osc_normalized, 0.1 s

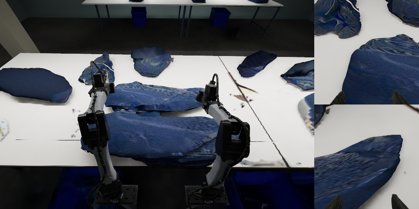R 541 -289 202, 84 -19 -51, -30 -95 -13, 62. L 593 361 221, 83 11 -55, 13 -99 1, 58. Camera -118 34 850, 66 -1 -75, 1 -100 1

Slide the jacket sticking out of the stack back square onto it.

[0.000, 0.000, 0.000, 0.000, 0.000, 0.000, -0.32, -0.071, 0.047, -0.018, -0.038, 0.039, 0.089, -0.38]
